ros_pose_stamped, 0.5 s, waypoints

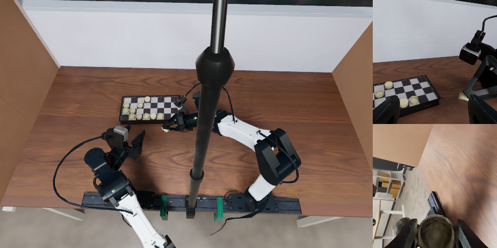R 248 106 225, -8 93 -37, 38 -32 -87, 29. L 185 211 296, 92 -39 -7, -38 -92 12, 59. Camera -196 21 996, 51 1 -86, 3 -100 1
right_pose: {position: {x: 0.2481, y: 0.1055, z: 0.2251}, orientation: {x: -0.808, y: -0.183, z: -0.078, w: 0.555}}
right_gripper: {position: 0.0294}
left_pose: {position: {x: 0.1848, y: 0.2109, z: 0.2962}, orientation: {x: 0.724, y: -0.103, z: 0.659, w: 0.177}}
left_gripper: {position: 0.0587}

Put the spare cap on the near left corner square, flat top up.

right_pose: {position: {x: 0.2384, y: 0.1231, z: 0.3030}, orientation: {x: -0.731, y: -0.106, z: 0.028, w: 0.674}}
right_gripper: {position: 0.0237}
left_pose: {position: {x: 0.1721, y: 0.1844, z: 0.3252}, orientation: {x: 0.706, y: -0.168, z: 0.650, w: 0.224}}
left_gripper: {position: 0.0576}
